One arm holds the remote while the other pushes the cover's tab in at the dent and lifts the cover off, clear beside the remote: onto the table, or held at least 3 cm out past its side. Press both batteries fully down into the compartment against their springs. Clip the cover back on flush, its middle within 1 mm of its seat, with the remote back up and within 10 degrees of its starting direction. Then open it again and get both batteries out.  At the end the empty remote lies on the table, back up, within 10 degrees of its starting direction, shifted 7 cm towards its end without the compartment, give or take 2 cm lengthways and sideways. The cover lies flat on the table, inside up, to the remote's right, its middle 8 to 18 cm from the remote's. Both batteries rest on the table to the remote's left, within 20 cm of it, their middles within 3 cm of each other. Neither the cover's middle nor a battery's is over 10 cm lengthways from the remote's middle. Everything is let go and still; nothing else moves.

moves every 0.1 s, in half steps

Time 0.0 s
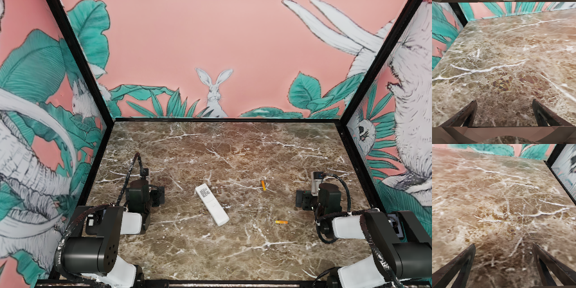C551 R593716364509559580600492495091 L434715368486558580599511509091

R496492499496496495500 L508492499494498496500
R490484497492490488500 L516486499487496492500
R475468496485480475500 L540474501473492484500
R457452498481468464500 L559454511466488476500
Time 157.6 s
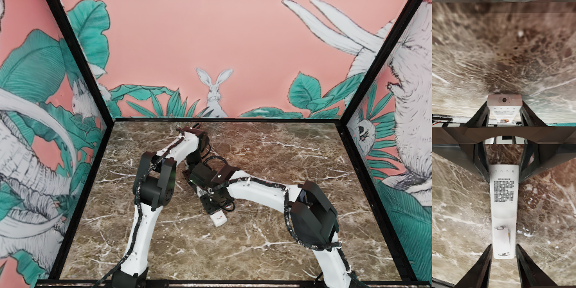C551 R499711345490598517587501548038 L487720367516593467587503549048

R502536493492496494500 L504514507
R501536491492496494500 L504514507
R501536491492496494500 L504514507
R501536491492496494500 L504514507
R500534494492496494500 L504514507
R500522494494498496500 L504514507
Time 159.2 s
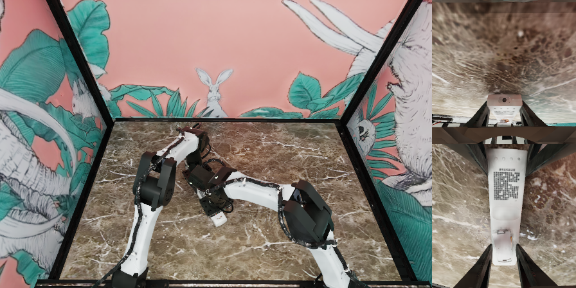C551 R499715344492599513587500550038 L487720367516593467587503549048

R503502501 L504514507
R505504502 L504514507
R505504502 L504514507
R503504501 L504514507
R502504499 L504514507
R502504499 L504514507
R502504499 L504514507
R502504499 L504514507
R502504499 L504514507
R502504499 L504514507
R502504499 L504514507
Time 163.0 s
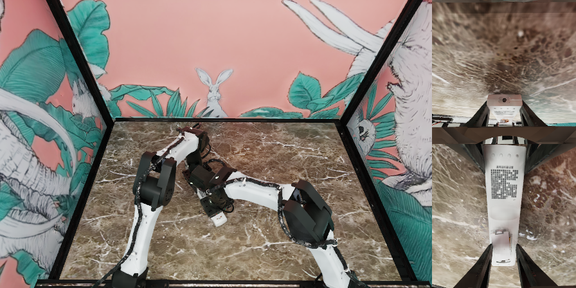C551 R499716344493599512587500550038 L487720367516593467587503549048

R498494501 L504514507
R498496501 L504514507
R499496503 L504514507
R499496503 L504514507
R497496503 L504514507
R496496501 L504514507
R498496501 L504514507
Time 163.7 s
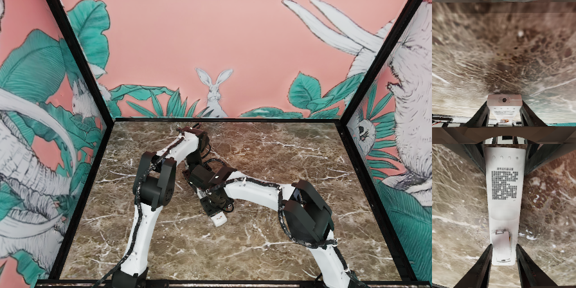C551 R499715344493599513587500550038 L487720367516593467587503549048

L504514507
L504514507
L504514507
L504514507
L504514507
L504514507
R500500500500500500495 L504514507
R502500499500500500495 L504514507
R500500500500500500495 L504514507
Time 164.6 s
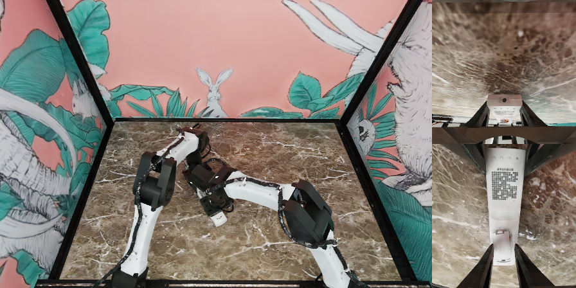C551 R499715345493599513587500550034 L487720367516593467587503549048

R500500500500500500495 L504514507
R500500500500500500495 L504514507
R500500500500500500495 L504514507
R500500500500500500495 L504514507
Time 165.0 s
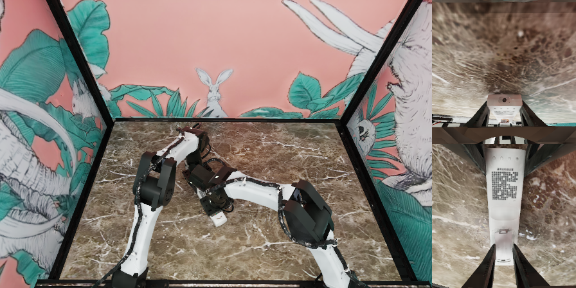C551 R499715345493599513587500550027 L487720367516593467587503549048

L504514507
L504514507
L504514507
L504514507
L504514507
L504514507
L504514507
L504514507
L504514507
L504514507
L504514507
L504514507
L504514507
L504514507
L504514507
L503514508
L504514507
R500500500500500500514 L504514507
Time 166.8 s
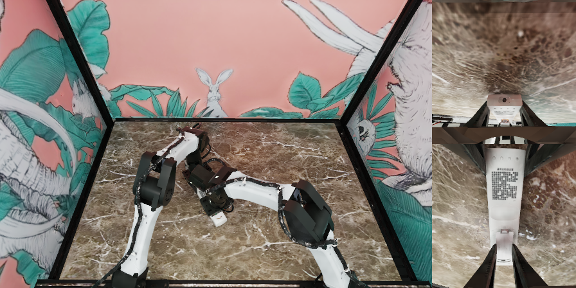C551 R499715345493599513587500550028 L487720367516593467587503549048

R500500500500500500514 L504514507
R500500500500500500508 L504514507
L504514507
L504514507
L504514507
R500496500 L504514507
R500492500 L504514507
R500484500 L504514507
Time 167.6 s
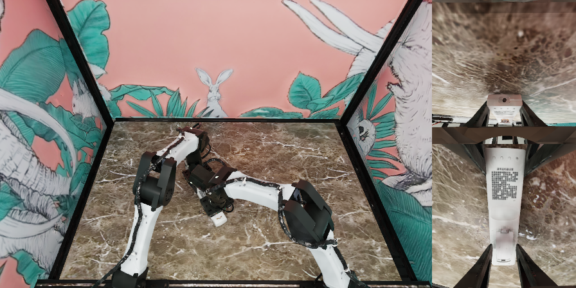C551 R499715344493599512587500550038 L487720367516593467587503549048

R500476500 L504514507
R498470501501500502506 L504514507
R497466503501500502506 L504514507
R499472503503490501506 L504514507
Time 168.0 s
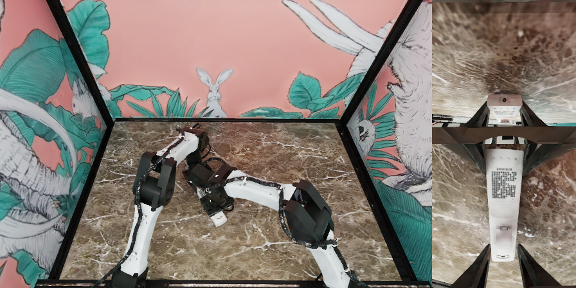C551 R499713344494599512587500550044 L487720367516593467587503549048

R499476503502482499500 L504514507
R502482499503460497508 L504514507
R502484499504442494507 L504514507
R503484501506422492511 L504514507
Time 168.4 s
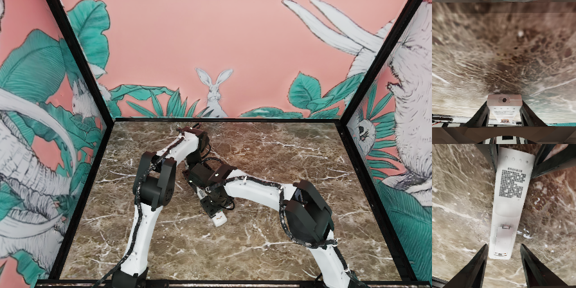C551 R500713344494599511576497564054 L487720367516593467587503549048

R504486501506408492508 L504514507
R504486501507400489512 L504514507
R504488499507396489508 L504514507
R505488496505394490512 L504514507
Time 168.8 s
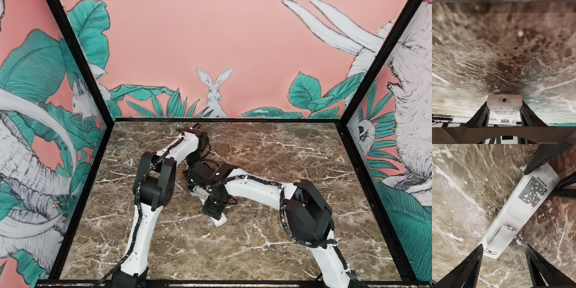C551 R500713345494599511540492591069 L487720367516593467587503549048

R508490497504392488508 L504514507
R507490496504392488512 L504514507
R508492493504392488508 L504514507
R508494493502398489511 L504514507
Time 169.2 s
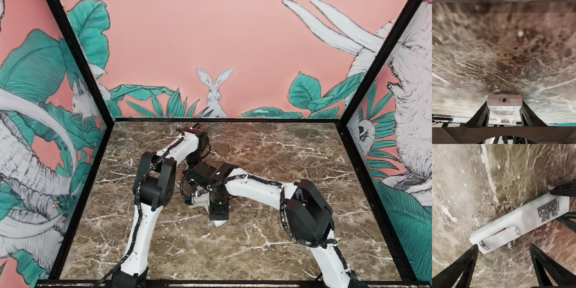C551 R500713344495599510491489599084 L487720367516593467587503549048

R507496491502404489507 L504514507
R504500488501424491506 L504514507
R502504482500442494500 L504514507
R502506482499464496500 L504514507
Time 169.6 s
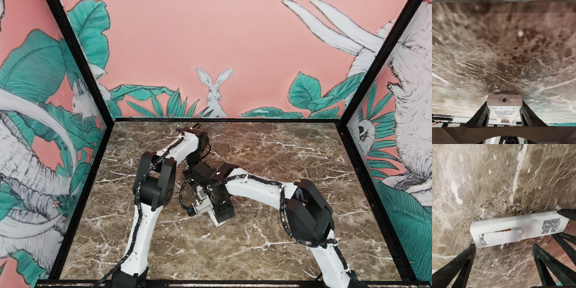C551 R501714344495599510457489590090 L487720367516593467587503549048

R500508483497478497500 L504514507
R497502486497488499500 L504514507
R495500487498492501500 L504514507
R496500489498494501500 L504514507
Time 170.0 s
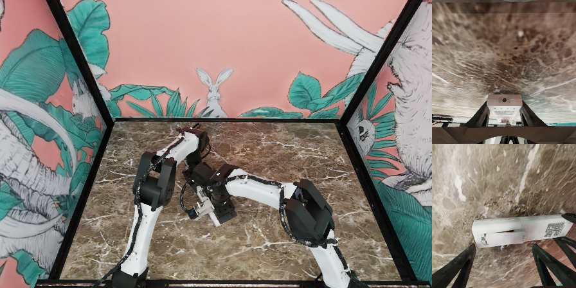C551 R501714344496599509453490588090 L487720367516593467587503549048

R495500487498494501500 L503514508
R497500486 L504514507
R497500486 L504514507
R498500488 L504514507
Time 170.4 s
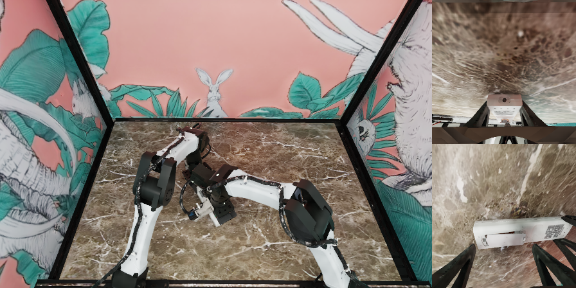C551 R501714343496599509452490587090 L487720367516593467587503549048

R499498492 L504514507
R501496496 L504514507
R501496496 L504514507
R501496497 L504514507
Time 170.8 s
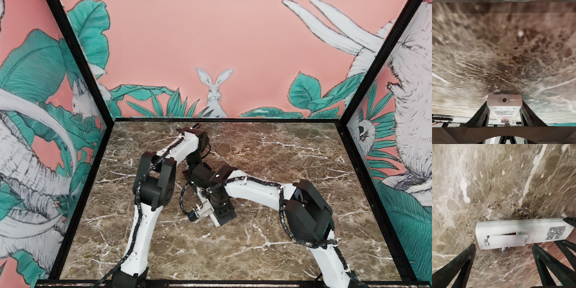C551 R501714342496600509451490586090 L487720367516593467587503549048

L504514507
L504514507
L504514507
L504514507
R499506496 L504514507
R496512493501500502500 L504514507
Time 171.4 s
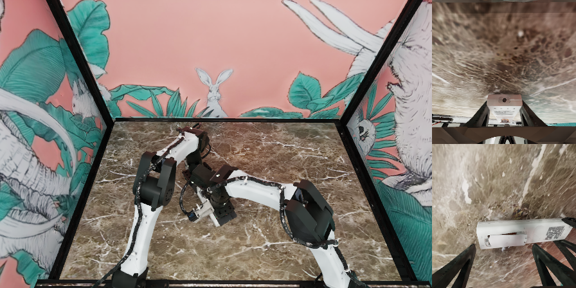C551 R501714342495600508450490586090 L487720367516593467587503549048

R495516491 L504514507
R491516493 L504514507
R489510498 L504514507
R488506502 L504514507
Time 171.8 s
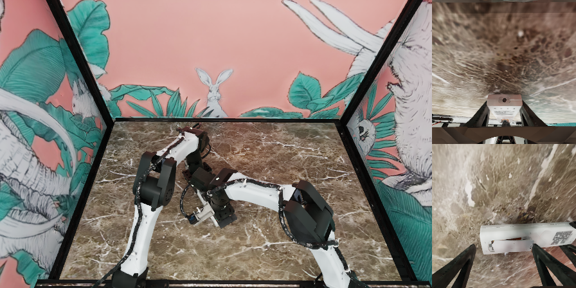C551 R501716340495600508450491586090 L487720367516593467587503549048

R493506498503502503495 L504514507
R496504495503502501495 L504514507
R496502495503502501495 L504514507
R496500499503502501495 L504514507
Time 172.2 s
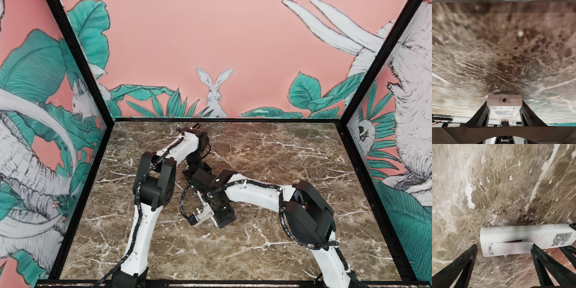C551 R500717340494599509449489586085 L487720367516593467587503549048

R497502499500502500495 L504514507
R501502497500502500495 L504514507
R501504497499502498495 L504514507
R503504497499502498495 L504514507
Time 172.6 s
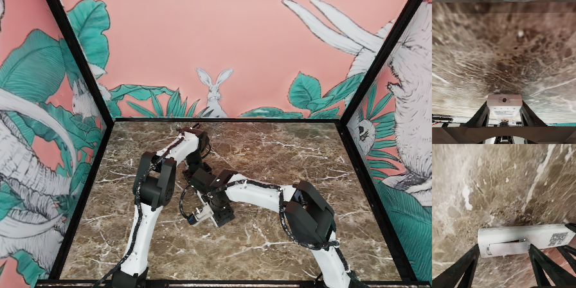C551 R500717341493599510450488586078 L487720367516593467587503549048

R503502497499502498495 L504514507
R503502497 L504514507
R501502497 L504514507
R501502497499500498514 L504514507
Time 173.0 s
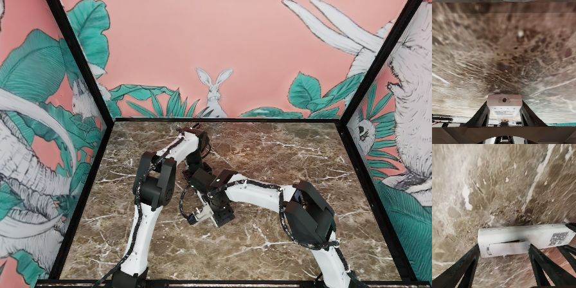C551 R500717340493599510450488586080 L487720367516593467587503549048

R501502497499500498511 L504514507
R502502499499500498507 L504514507
R499502504 L504514507
R500502506 L504514507
R499502504 L504514507
R499494504 L504514507
R499486504 L504514507
R499476504 L504514507
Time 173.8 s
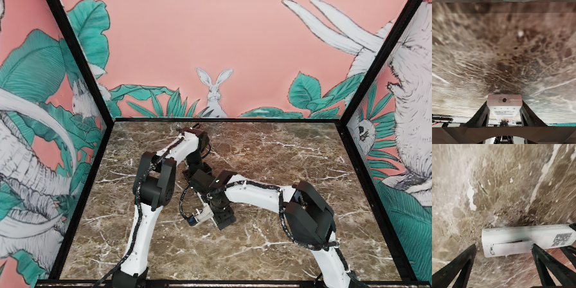C551 R500716339494599509450490586089 L487720367516593467587503549048

R498468507 L504514507
R501468502 L504514507
R502472499 L504514507
R509478489 L504514507
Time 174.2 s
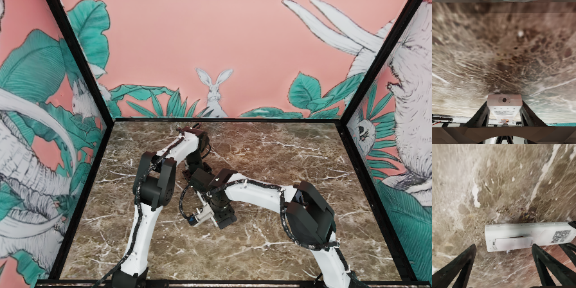C551 R501715339496600508450491586089 L487720367516593467587503549048

R512482479 L504514507
R508494480 L504514507
R499504490504500505500 L504514507
R491512503504500507500 L504514507
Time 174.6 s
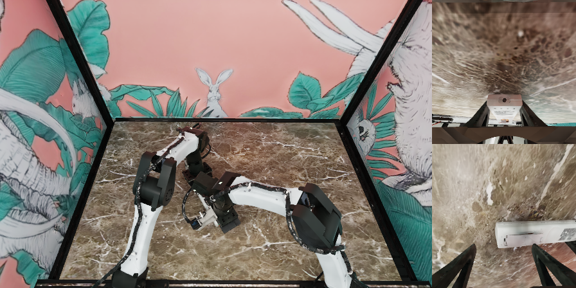C551 R504714335497600507450492586089 L487720367516593467587503549048

R492514507504500505500 L504514507
R490512508504500505500 L504514507
R490512508504500505500 L504514507
R495516504 L504514507
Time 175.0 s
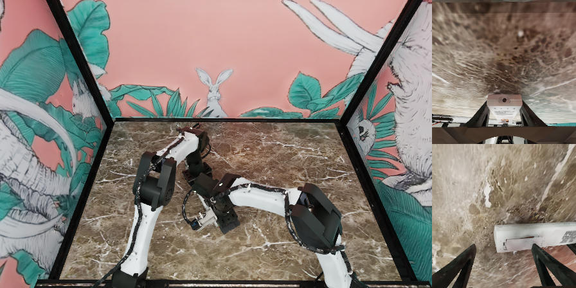C551 R503716336495600508450491586089 L487720367516593467587503549048

R500520500500500500500 L504514507
R504520499 L504514507
R507524496496500495500 L504514507
R510528492496500493500 L504514507
R511530490494500494500 L504514507
R513532489493500492500 L504514507
R513532489493500492500 L504514507
R513532489493500492500 L504514507
R513532489493500492500 L504514507
R513532489493500492500 L504514507
R513532489493500492500 L504514507
R513530489493500492500 L504514507
R511530490493500492500 L504514507
R511530490494500494500 L504514507
R511530490494500494500 L504514507
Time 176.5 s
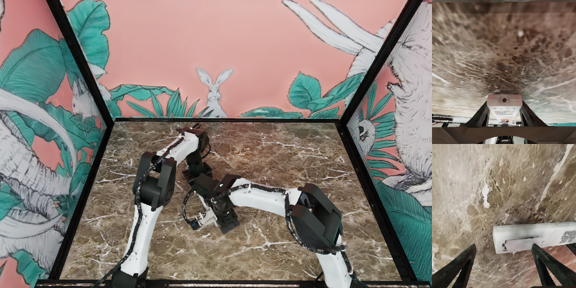C551 R503716336494599509450489586089 L487720367516593467587503549048

R511530490494500494500 L504514507
R511530490494500494500 L504514507
R513530487493500492500 L504514507
R513528487493500492500 L504514507
R513528487493498492500 L504514507
R513528487493498492500 L504514507
R504516494497498497500 L504514507
R495504504501498502500 L504514507
R495494504 L504514507
R497484503 L504514507
R496474506 L504514507
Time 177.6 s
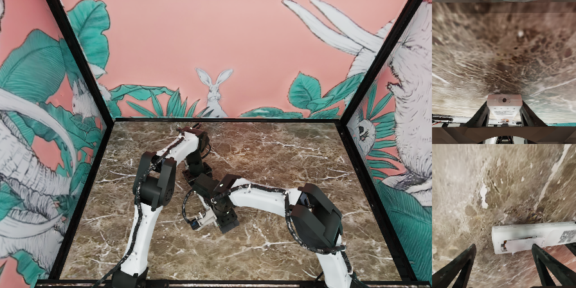C551 R503716336494599509451489586089 L487720367516593467587503549048

R493464509 L504514507
R490466520 L504514507
R488472532 L504514507
R486482539504500505500 L504514507
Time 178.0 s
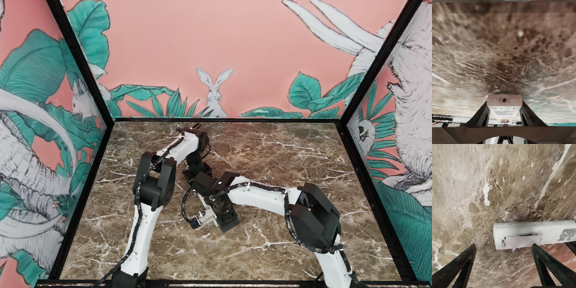C551 R503715337497600508450492586089 L487720367516593467587503549048

R486490539504498505500 L504514507
R483490529504498507500 L504514507
R479488518504496507500 L504514507
R481488513504496507500 L504514507
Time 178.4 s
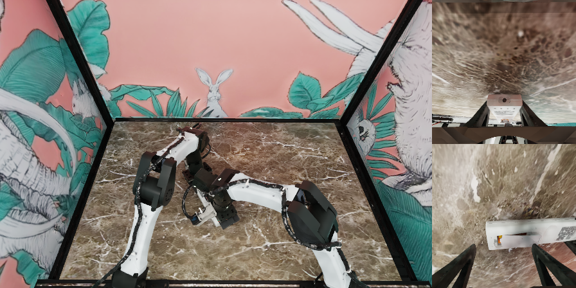C551 R503716339497600508451492587089 L487720367516593467587503549048

R483486512504496507500 L504514507
R483486512504496507500 L504514507
R485488512504496505500 L504514507
R485488512502498506500 L504514507
R485488512502498506500 L504514507
R487488511502498506500 L504514507
R490486508504498505500 L504514507
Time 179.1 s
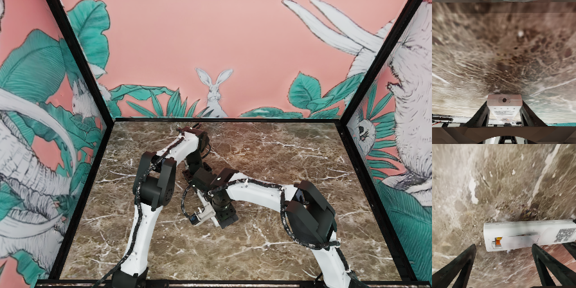C551 R502716340496600508450491586089 L487720367516593467587503549048

R492486507 L504514507
R494488506 L503514508
R494488506 L504514507
R496490506 L504514507
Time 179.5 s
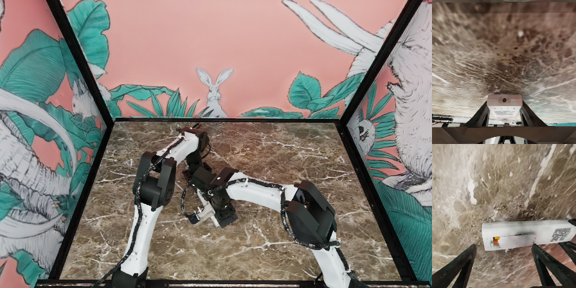C551 R502715340495600508450491586089 L487720367516593467587503549048

R497492503 L504514507
R499494503 L504514507
R499494503 L504514507
R501494502 L504514507
R500494500 L504514507
R500494500 L504514507
R500494500 L504514507
R503494501 L504514507
R503494501 L504514507
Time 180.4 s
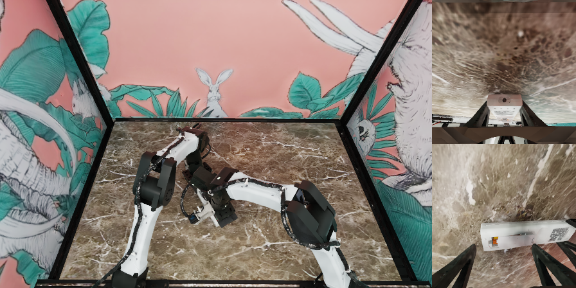C551 R501715341495599509450490586089 L487720367516593467587503549048

R502496499 L504514507
L504514507
L504514507
R502504499 L503514508
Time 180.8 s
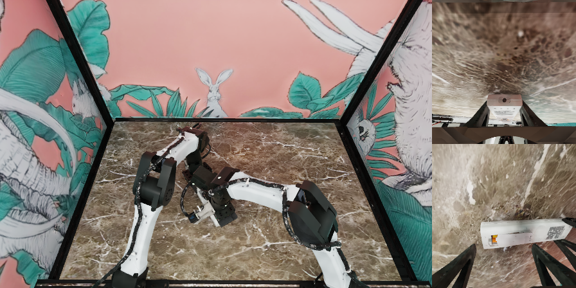C551 R501714341494599509450489586089 L487720367516593467587503549048

R502504499 L504514507
R502504499 L504514507
R502506495 L504514507
R501510491 L504514507
R502514489 L504514507
R499514485 L504514507
R497512486 L504514507
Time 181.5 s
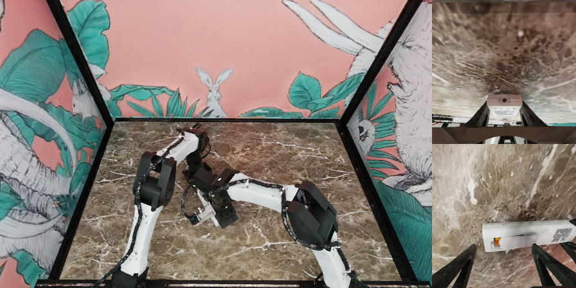C551 R502716340495599509450490586089 L487720367516593467587503549048

R494508489 L504514507
R494506494 L504514507
R496506493 L504514507
R497506492 L504514507
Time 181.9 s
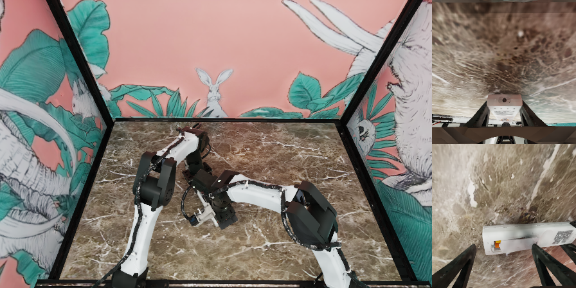C551 R501716340494599509450489586089 L487720367516593467587503549048

R499508492 L504514507
R502506487 L504514507
R503506484 L504514507
R506506481 L504514507
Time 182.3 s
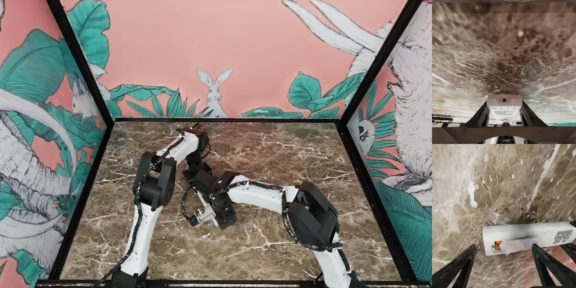C551 R501717339493599510450488586089 L487720367516593467587503549048

R507506478 L504514507
R507506478 L504514507
R507506478 L504514507
R505506479 L504514507
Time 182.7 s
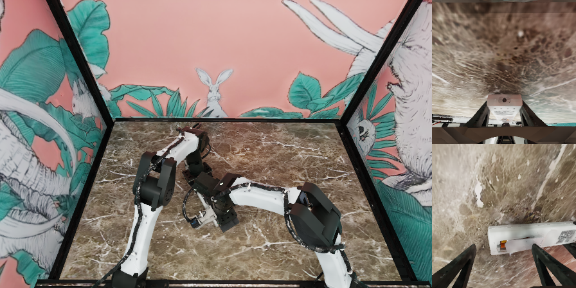C551 R502717338493599510450488586089 L487720367516593467587503549048

R506506481 L504514507
R503506484 L504514507
R502506487 L504514507
R502506489 L504514507
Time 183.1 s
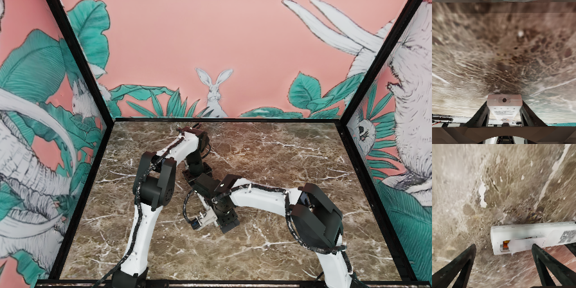C551 R503717337493599510450488586089 L487720367516593467587503549048

R502506489 L504514507
R502506489 L504514507
R503506490 L504514507
R503506490 L504514507
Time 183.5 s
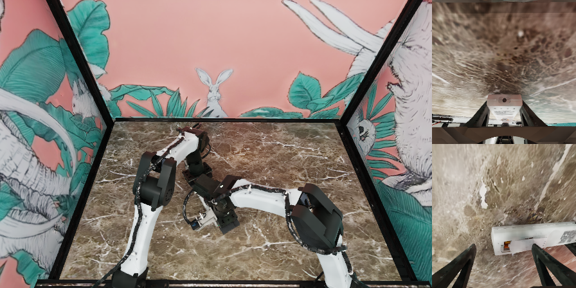C551 R503717336493599511450488586089 L487720367516593467587503549048

R502506493 L504514507
R502506493 L504514507
R502506495 L504514507
R502506495 L504514507
R502504495 L504514507
R501504496 L504514507
R501504496 L504514507
R501504497 L504514507
R501504497 L504514507
R501504497 L504514507
R501504497 L504514507
R501504497 L504514507
R501504497 L504514507
R501504497 L504514507
R501504497 L504514507
R501498497497500499500 L504514507
R502492499497500497500 L504514507
R499490504 L504514507
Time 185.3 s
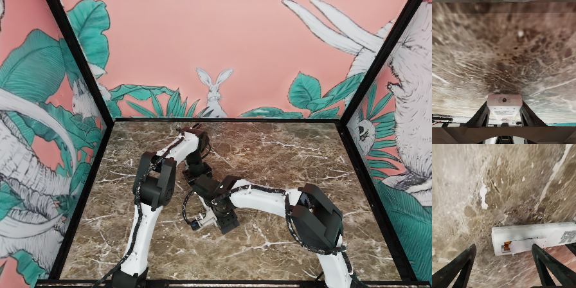C551 R503717336494599510451488586089 L487720367516593467587503549048

R495488510 L504514507
R490492520 L504514507
R483494531 L504514507
R485498531 L504514507
